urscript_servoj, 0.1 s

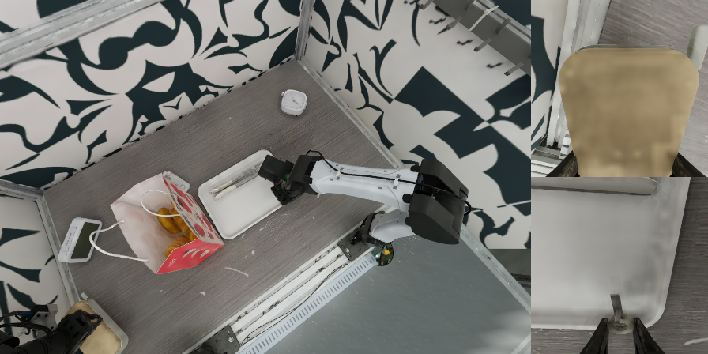R joints 31 94 59 -48 2 29, 262 -157 44, 11 2 -99, 3 -100 -1, 24. L joints 39 99 74 -65 0 18, 239 499 81, 0 -1 -100, 35 -94 1, 64. Camera 149 -1 750, 26 -18 -95, -56 -83 0
servoj([0.5424, 1.6330, 1.0275, -0.8452, 0.0406, 0.5043]) # right
rq_move(188) # right
servoj([0.6857, 1.7254, 1.2892, -1.1369, 0.0051, 0.3202]) # left
rq_move(79) # left

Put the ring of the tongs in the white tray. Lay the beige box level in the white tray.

servoj([0.5572, 1.6847, 0.9580, -0.7005, 0.0841, 0.5503]) # right
rq_move(202) # right
rq_move(94) # left
